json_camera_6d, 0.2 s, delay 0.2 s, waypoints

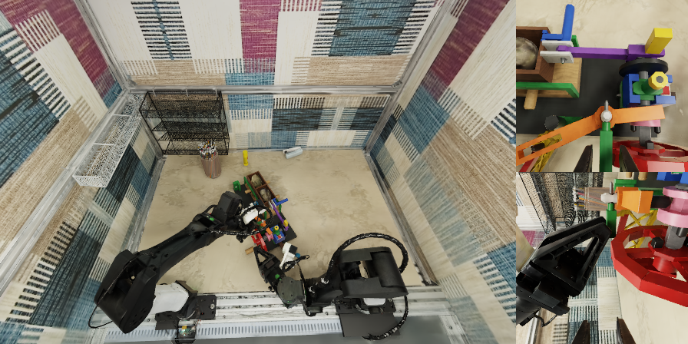R -2 278 757, -58 -57 59, 9 67 74, 22. L -14 196 825, 61 21 76, 47 68 -56, 22. Camera 889, 0 -63 -78
{"right": {"position": [-0.002, 0.278, 0.757], "rotation": [0.811, -0.478, 0.338, 0.090, 0.671, 0.736], "gripper": 0.022}, "left": {"position": [-0.014, 0.196, 0.825], "rotation": [0.638, -0.699, -0.323, 0.467, 0.685, -0.559], "gripper": 0.022}}

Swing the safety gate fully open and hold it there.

{"right": {"position": [-0.001, 0.277, 0.757], "rotation": [0.812, -0.478, 0.336, 0.090, 0.671, 0.736], "gripper": 0.022}, "left": {"position": [-0.026, 0.191, 0.808], "rotation": [0.639, -0.693, -0.334, 0.455, 0.691, -0.561], "gripper": 0.022}}
